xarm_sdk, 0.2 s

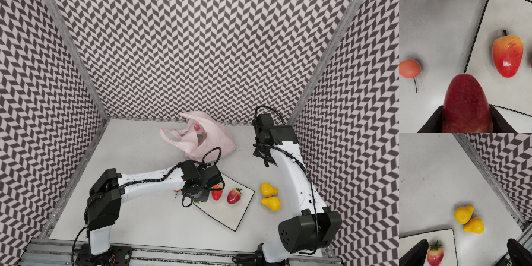R 316 -336 262, 29 -46 -84, -61 -77 21, 92. L 229 -41 107, 30 -8 -95, -23 -97 1, 47. Camera -116 -48 881, 66 2 -75, 5 -100 2
right.set_servo_cartesian([316.2, -335.7, 262.5, 166.0, -30.0, -31.2])
right.set_gripper_position(842)
left.set_servo_cartesian([229.0, -41.4, 107.2, 179.7, -18.0, -13.3])
left.set_gripper_position(437)

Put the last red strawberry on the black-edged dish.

right.set_servo_cartesian([316.1, -335.8, 262.4, 166.0, -30.0, -31.2])
right.set_gripper_position(850)
left.set_servo_cartesian([199.8, -108.8, 110.9, 180.8, -18.7, -21.1])
left.set_gripper_position(30)
